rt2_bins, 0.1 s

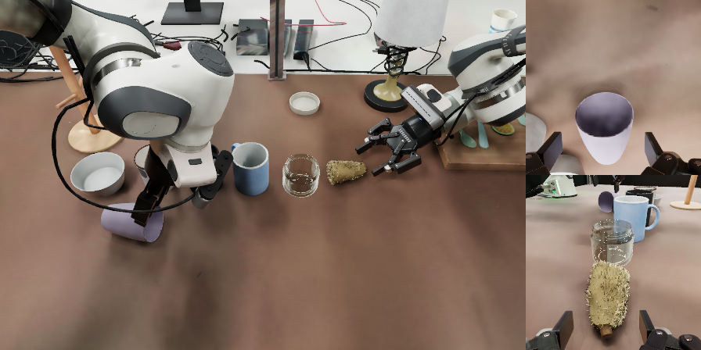R 595 -214 29, -32 83 -45, 93 36 0, 71. L 404 238 90, -6 42 -90, -97 20 16, 87. Camera -10 -3 676, 65 4 -76, 4 -100 -1

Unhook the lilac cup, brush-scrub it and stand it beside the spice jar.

0 126 133 125 128 128 128 51 127 132 118 128 128 128 1
